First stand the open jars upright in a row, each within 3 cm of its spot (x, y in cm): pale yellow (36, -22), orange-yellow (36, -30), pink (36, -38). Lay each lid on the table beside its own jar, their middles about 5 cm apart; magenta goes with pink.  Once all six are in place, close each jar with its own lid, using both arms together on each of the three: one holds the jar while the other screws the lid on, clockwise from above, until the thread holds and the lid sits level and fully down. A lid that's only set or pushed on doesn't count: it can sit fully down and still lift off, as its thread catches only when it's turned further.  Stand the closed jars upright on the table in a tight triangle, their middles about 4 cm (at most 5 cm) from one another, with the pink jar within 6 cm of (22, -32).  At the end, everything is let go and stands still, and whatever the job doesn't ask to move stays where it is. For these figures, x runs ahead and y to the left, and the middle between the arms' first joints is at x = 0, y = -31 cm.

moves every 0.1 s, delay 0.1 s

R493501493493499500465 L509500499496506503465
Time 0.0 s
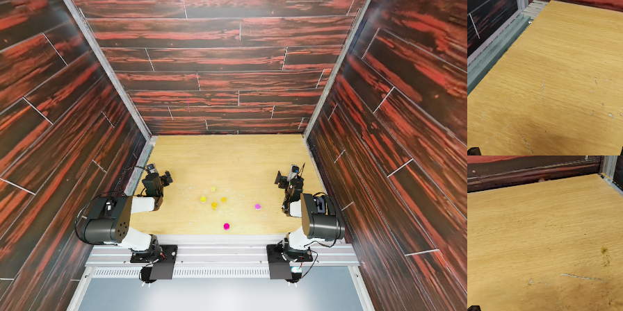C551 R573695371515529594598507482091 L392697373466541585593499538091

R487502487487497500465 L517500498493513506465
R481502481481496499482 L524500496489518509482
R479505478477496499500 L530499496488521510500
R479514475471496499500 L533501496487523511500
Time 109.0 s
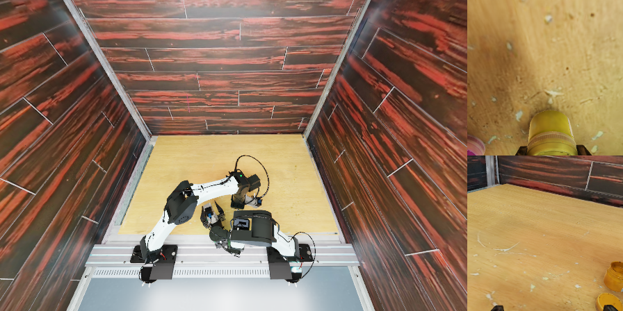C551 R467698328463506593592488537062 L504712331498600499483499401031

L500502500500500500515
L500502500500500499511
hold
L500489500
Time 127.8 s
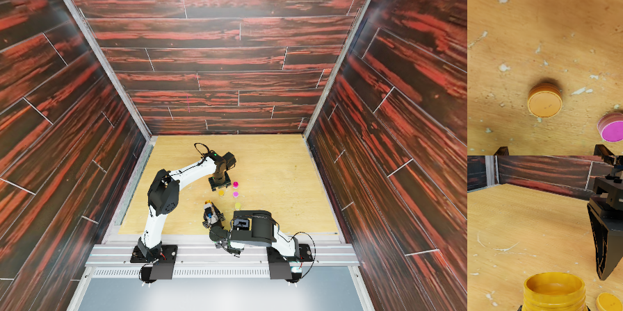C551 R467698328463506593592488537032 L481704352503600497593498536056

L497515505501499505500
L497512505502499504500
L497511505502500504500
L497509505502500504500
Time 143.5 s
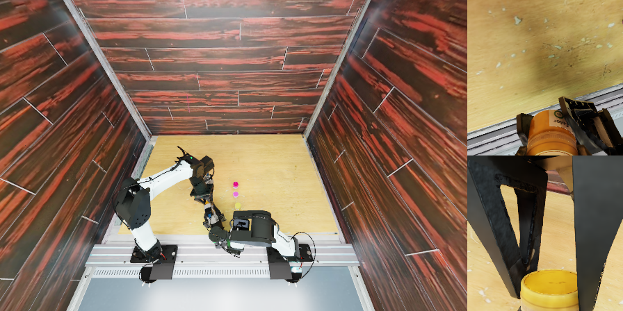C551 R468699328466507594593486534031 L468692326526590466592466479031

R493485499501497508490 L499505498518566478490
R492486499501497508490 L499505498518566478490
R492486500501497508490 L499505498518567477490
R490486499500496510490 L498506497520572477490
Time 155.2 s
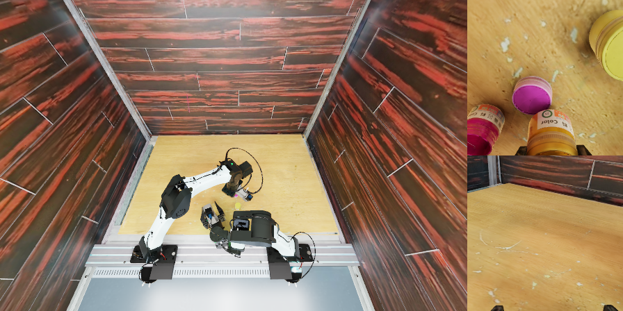C551 R467699328462507592592489538062 L496706349496599512444507417031

L507501491497498497490
L504501495498499498490
L502501497499499499490
L503501495498498498490
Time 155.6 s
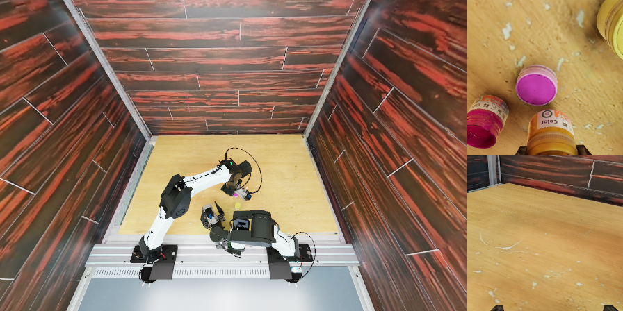C551 R467699328462507592592489538062 L494706351494599515442509419031

L506501491497497497490
L509501487495497496490
L510502485495497496490
L510502485495496496490
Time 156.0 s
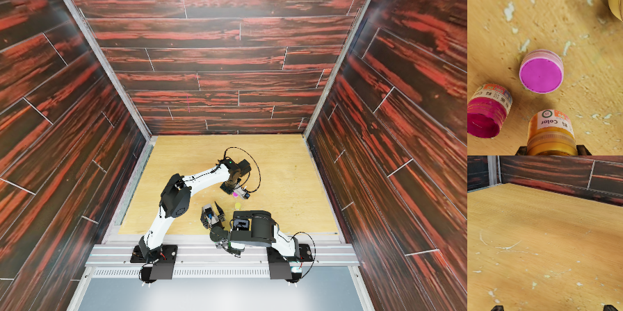C551 R467699328462507592592489538062 L493706353493598516441509420031

L510502485495496496490
L510502485494496496490
L510502484494496495490
L510502484494496495490
L510502484494496495490
L510502484494496495490
L510502484494496495490
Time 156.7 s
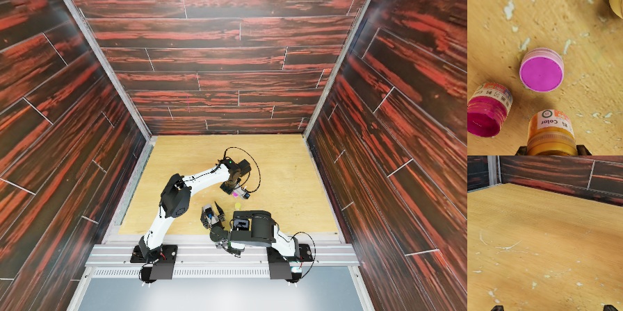C551 R467699328462507592592489538062 L493706353493598516441509420031

L510502485495496496490
L507503488495497497490
L505503491496498498490
L504503492497499499490
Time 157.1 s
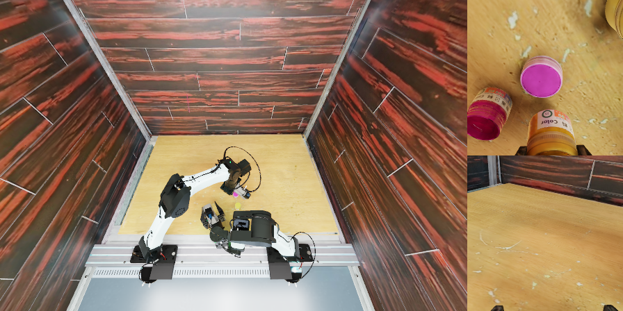C551 R467699328462507592592489538062 L494706351496599514444509418031

L503503492
L503503493
L503503493
L503503493
L503503493
L503503493
L503503493
L502502494
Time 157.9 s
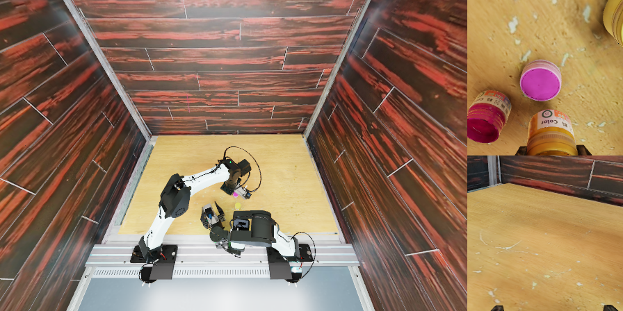C551 R467699328462507592592489538062 L495706351497599513444509417031

L501502496
L499502497
L499502498
L499502498
L499502498
L499502498
L499502498
L499502498
L499502498
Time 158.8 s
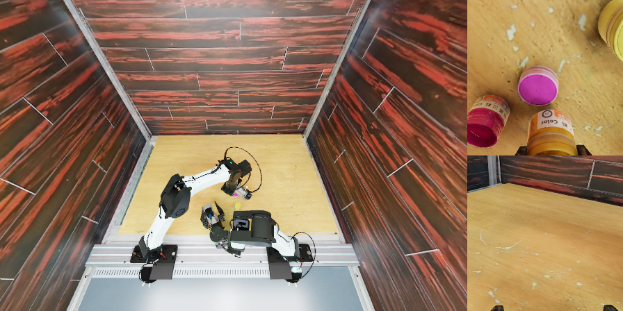C551 R467699328462507592592489538062 L495706350497599512444508417031

L499502499
L499502499
L499502500
L499502500
L499502500
L499502500
L499502500
L499502500
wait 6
L502502493497498500490
L503504486494497499490
L505506481492496498490
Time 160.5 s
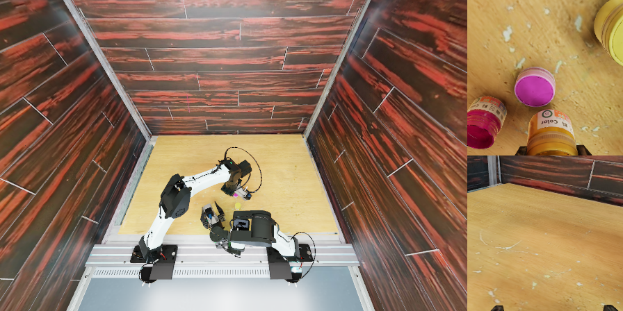C551 R467699328462507592592489538062 L495706349497599510445507417031

L507507479492496498490
L506506482493496499490
L506506486494497499490
L505507489495497499490
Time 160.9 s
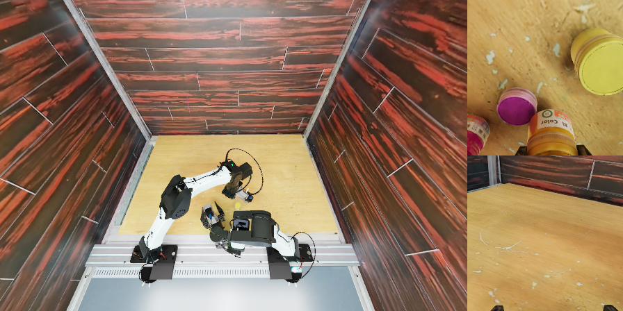C551 R467699328462507592592489538062 L497707343498600504448502415031

L505508490495497500490
L505511491496498500490
L506513492497499501490
L506515493
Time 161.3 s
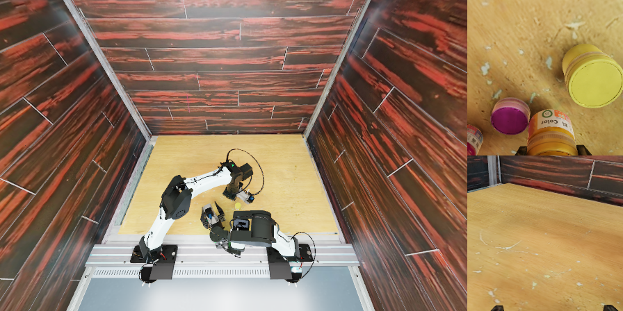C551 R467699328462507592592489538062 L498708341500600501449501414031

L505515495
L504512497
L503509499
L503509500
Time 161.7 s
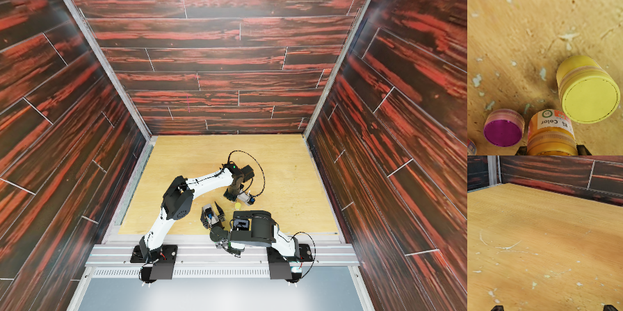C551 R467699328462507592592489538062 L499709340499600500450499414031

L503509500
L503509500
L503509500
L503508500
L503507500
L503503500
L503500500
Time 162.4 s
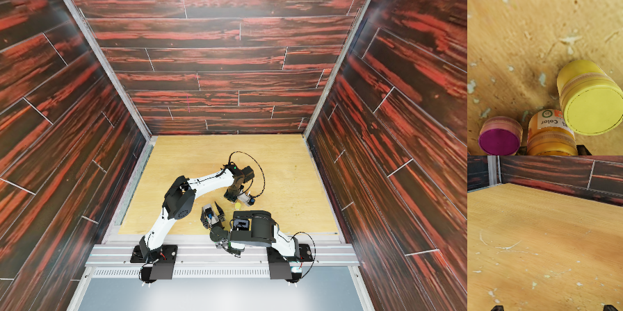C551 R467699328462507592592489538062 L499711340498600499450498413031

L503500500
L502500500
L502500500
L502500500
L502500500
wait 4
L501501498501500499490
L501502497
L500501497
hold
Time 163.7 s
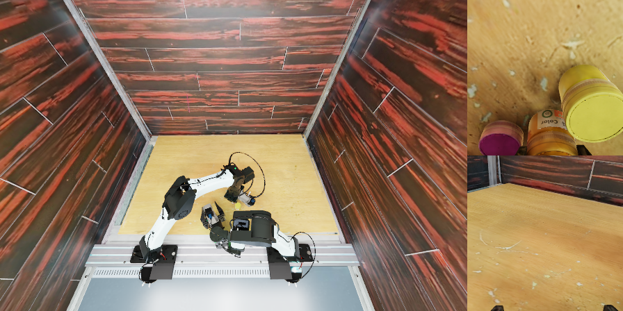C551 R467699328462507592592489538062 L499712340498600500450499413031

L500499498500500499515
L500499498500500499515
L500499498500500499511
L500497499
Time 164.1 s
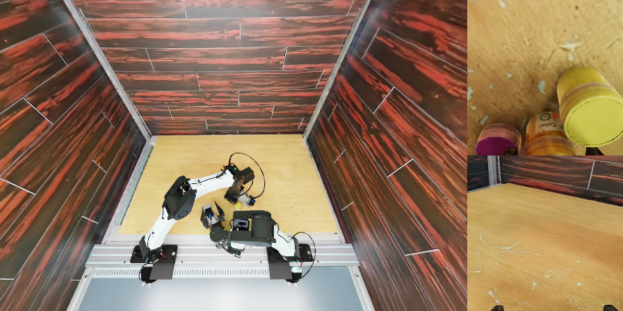C551 R467699328462507592592489538062 L499713340498600499450499413045

L500487500
L499478500
L499472500501493498500
L500469500501486496500
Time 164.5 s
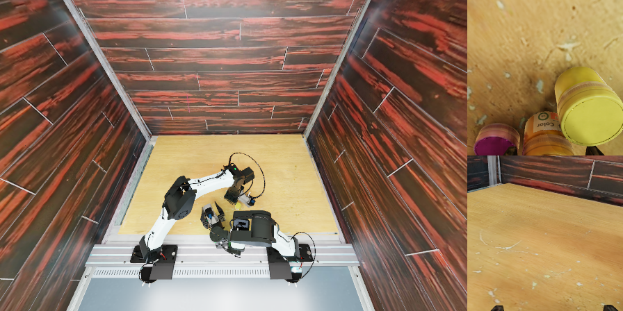C551 R467699328462507592592489538062 L499712339498600499450498413045

L500468502501480495511
L500465504502476494511
L501464509502474493506
L501465513503473493500
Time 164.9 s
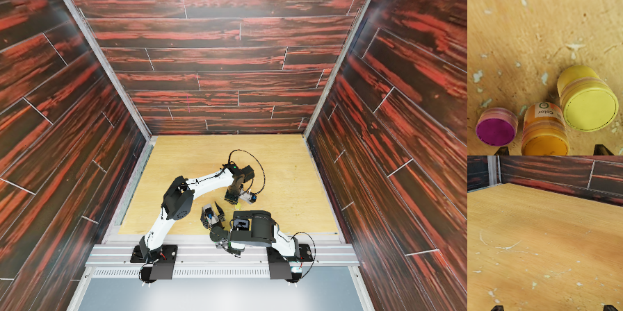C551 R467699328462507592592489538062 L499708339500600498469499405055

L501468517503473493500
L498472521502472493500
L497475523502471493500
L497478523502471493500
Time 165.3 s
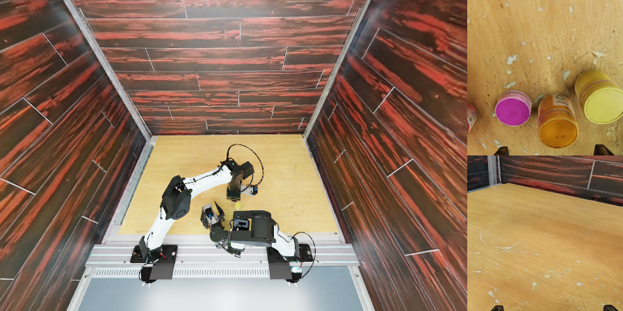C551 R467699328462507592592489538062 L500704342504600500490500401055

L499480523502472494500
L500481523503472494500
L501483524503472493500
L499488524502472494500
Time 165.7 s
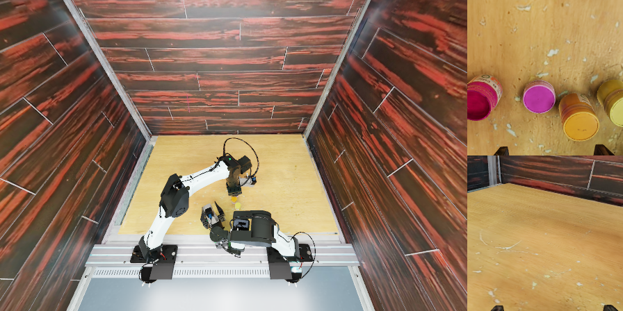C551 R467699328462507592592489538062 L500701347508600502516501401055

L499490525502472494500
L501490527502472494500
L502496528502475495500
L502502527502479496500
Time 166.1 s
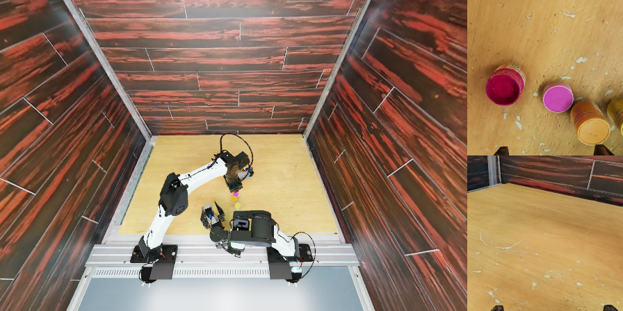C551 R467699328462507592592489538062 L500699353511599505544500410055

L500503521502485497500
L500505517502490498500
L501504514503494498500
L501505514503496498500
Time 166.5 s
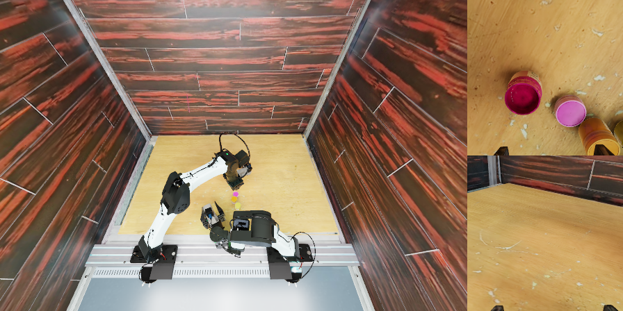C551 R467699328462507592592489538062 L500701356512599506553499415055

L500507513502497499500
L499509512
L498511511
L498508511
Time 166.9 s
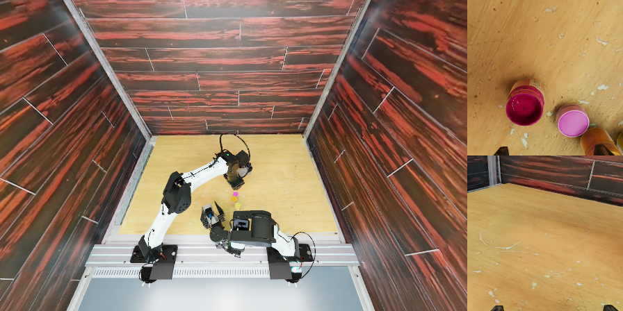C551 R467699328462507592592489538062 L501704357512599506554499416055

L498504511502498499500
L497502510
L496502509
L496503508
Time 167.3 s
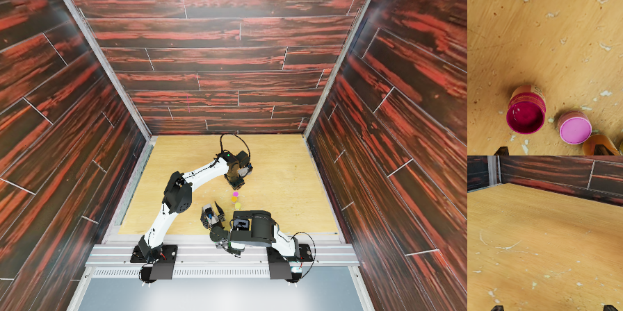C551 R467699328462507592592489538062 L502704358513599507554499416055

L496503508
L496503507
L495503507
L495503507
L495503507
L496502508
L496502508
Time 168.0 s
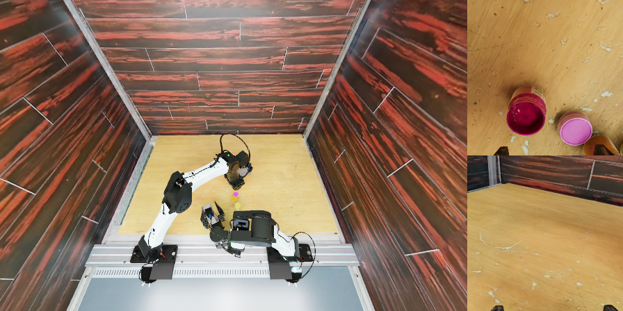C551 R467699328462507592592489538062 L502704358513599507554499416055

L496501507
L497502506
L497502505
L497502505
L497502505
L497502505
L497502505
L497502505
L497501505
L497502504
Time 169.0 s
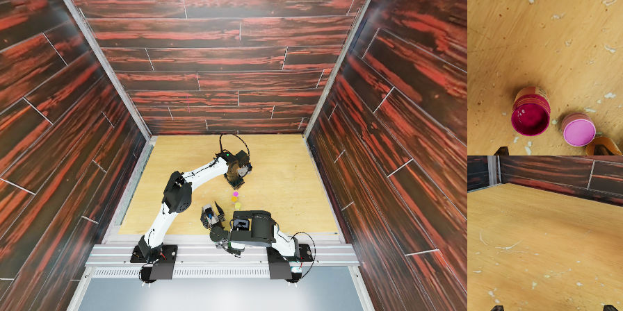C551 R467699328462507592592489538062 L501704359514599507555499417055

L498501503
L498501502
L498501502
L498501502
L498501502
L498501502
L499501502
L499501502
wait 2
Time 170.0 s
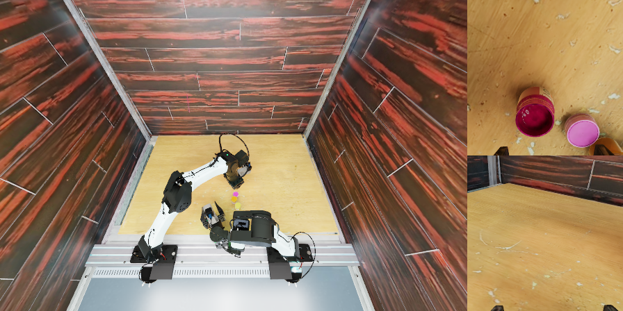C551 R467699328462507592592489538062 L501705359513599507555499417055

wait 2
L499508505
L499515509
L498518511501501501500
L498520507
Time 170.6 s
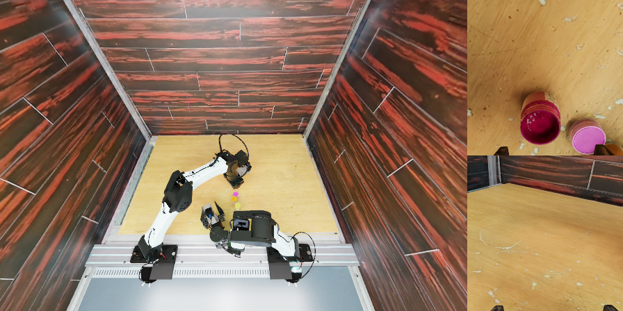C551 R467699328462507592592489538062 L501708362513599507557499418055

L500517503
L502513501
L503510501
L502509501
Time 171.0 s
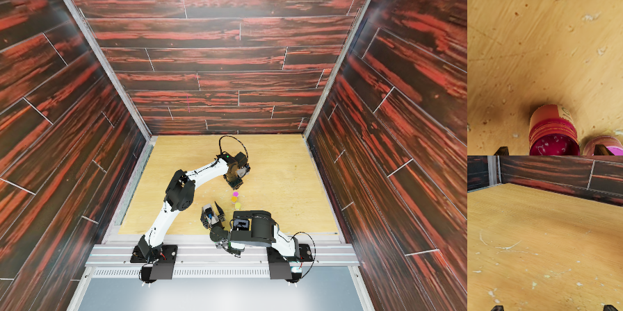C551 R467699328462507592592489538062 L500712362512599507557499418055

L501510500
L501508500
L503506501500502500490
L504504502500501499490
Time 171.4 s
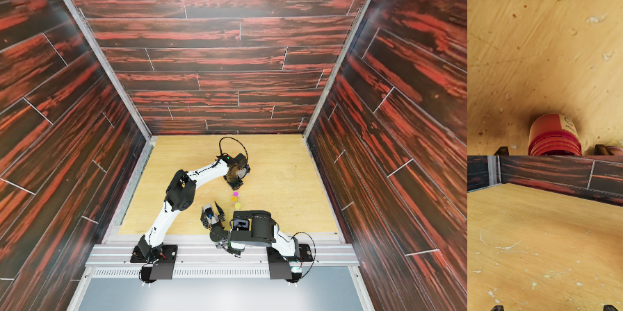C551 R467699328462507592592489538062 L500715363513599508557499418053

L504502502500501499495
L505498502
L505495503
L504494503
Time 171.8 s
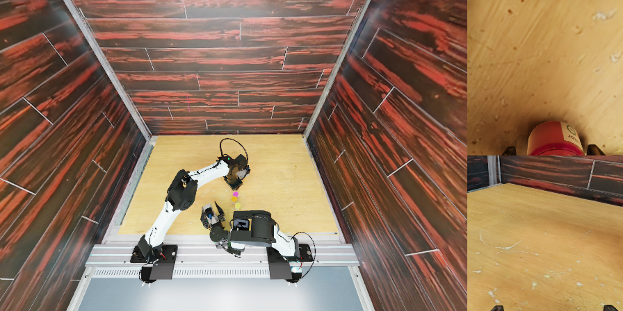C551 R467699328462507592592489538062 L500717362512599507557499418046

L504494503
L504494503
L504494503
L504494503
L504494503
L504494503
L503495502
L502497501
L501498500
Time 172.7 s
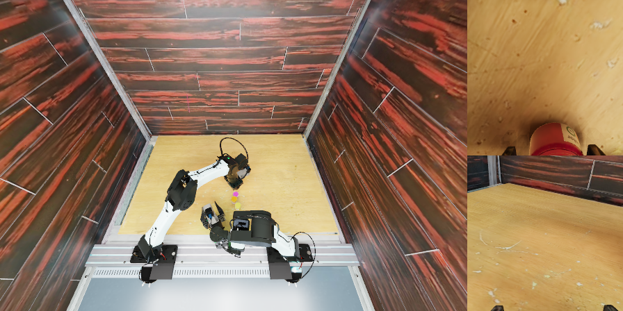C551 R467699328462507592592489538062 L501716363513599508557499418046

hold
hold
hold
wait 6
L501499500501500500487
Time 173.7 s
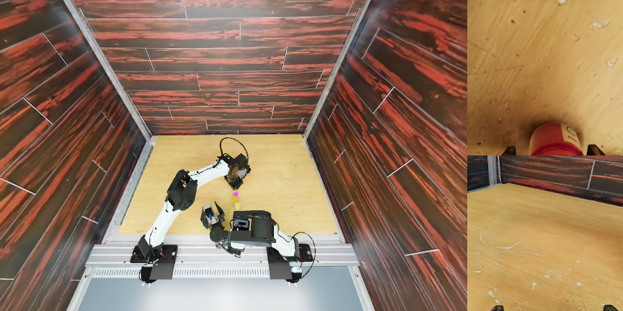C551 R467699328462507592592489538062 L501716363513599508556499417046

L501499500501500500487
L501499500500500500488
L501499500500500500495
L501499500500500500486
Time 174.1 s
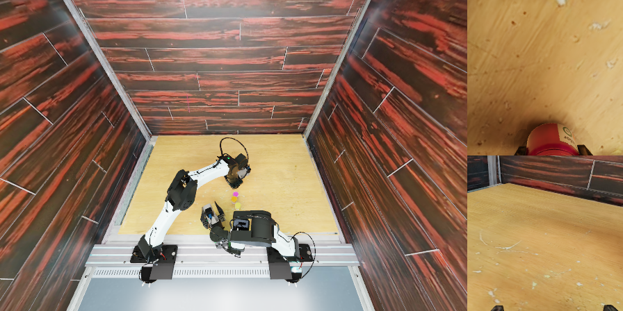C551 R467699328462507592592489538062 L501716363513599508556499417032

L500500499500500501486
L497489497500500501488
L495477496500500501488
L490463492497502499488
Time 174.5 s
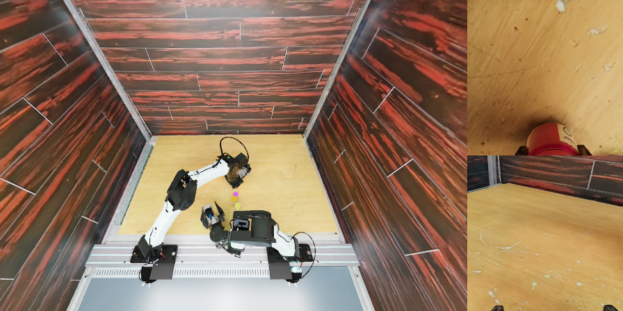C551 R467699328462507592592489538062 L501715363513599508556499417031

L485449489495504496490
L474452484493505493490
L465458479492506490490
L467472478492506491490
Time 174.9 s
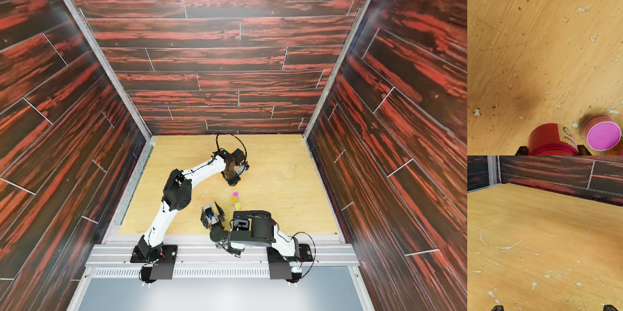C551 R467699328462507592592489538062 L496705362516599504554495416031

L469487475492507491490
L471495475491508490490
L466498471490508490490
L478492481494506490490
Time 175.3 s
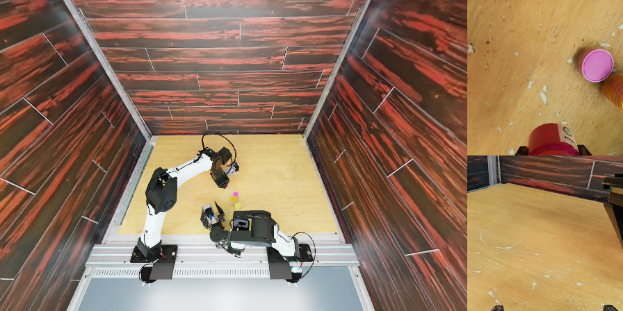C551 R467699328462507592592489538062 L482703354521597491549481415031

L479489482495507489490
L478490479494508488490
L469493473492509488490
L476493478493506490490
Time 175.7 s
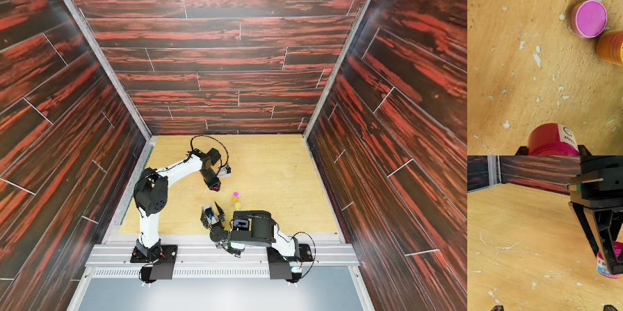C551 R467699328462507592592489538062 L473703350529595484543473414031

L480492477494506490490
L484491475494507490490
L483492472493507491490
L484491476494506492490
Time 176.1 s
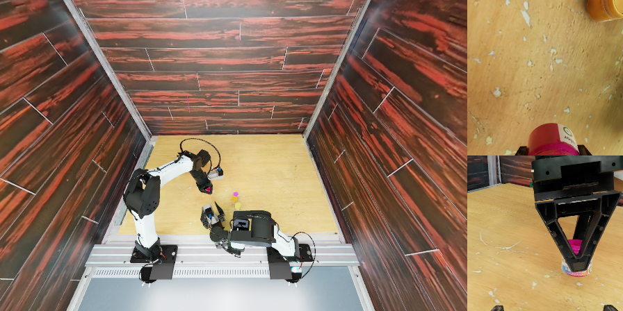C551 R467699328462507592592489538062 L465702346534592479537466413031

L488492479494504493490
L494491477495503494490
L498490477495503495490
L500489477496502496490
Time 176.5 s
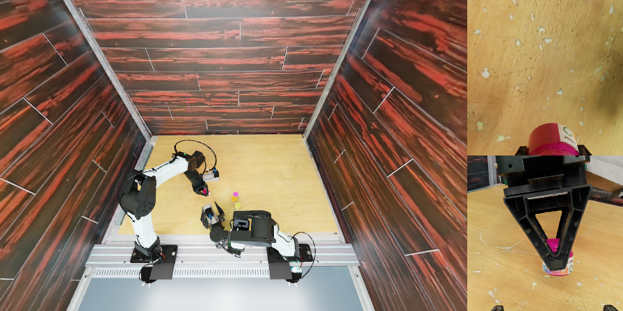C551 R467699328462507592592489538062 L462702344536590476533463413031

L501489478496501496490
L501490477496501497490
L501490478496501497490
L501491480496500497490
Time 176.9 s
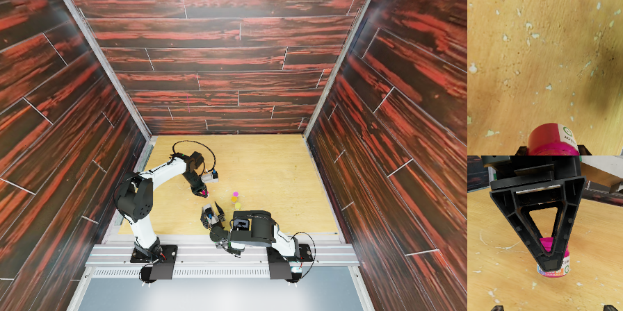C551 R467699328462507592592489538062 L462700342537589476532463413031

L502493481495500498490
L502494483495500498490
L502494484495500498490
L502495484495500498490
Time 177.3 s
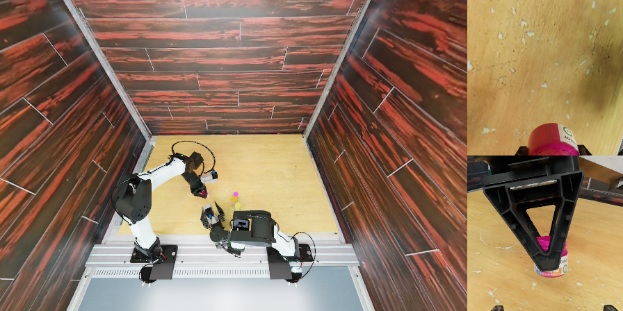C551 R467699328462507592592489538062 L461699341538589476532463413031

L502495485495500498490
L502495485496500498490
L502495485496500498490
L502495485496500498490
L502495485496500498490
L502495485496500498490
L502495488496500498490
L502496492497500499490
L501498495
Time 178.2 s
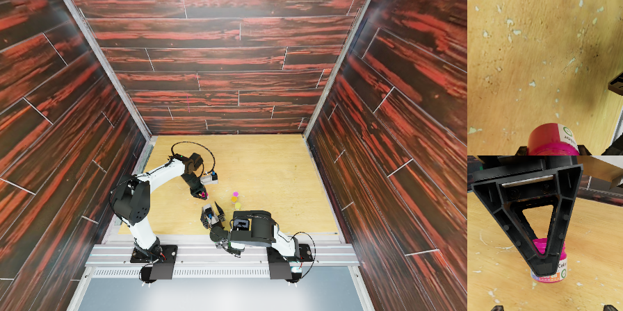C551 R467699328462507592592489538062 L462698338539588473531460414031

L500499497
L500500498
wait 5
L503501492
L506502485
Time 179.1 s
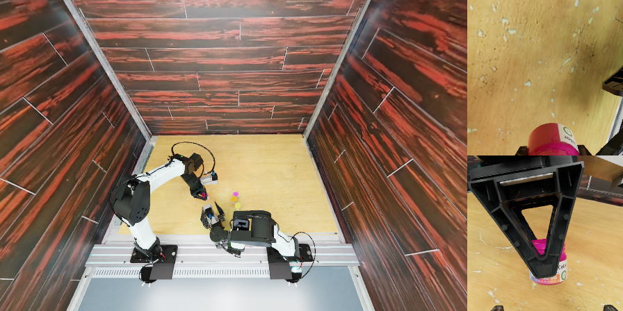C551 R467699328462507592592489538062 L462698337539588472531459414031

L510501476
L513499475
L513496479
L512494484
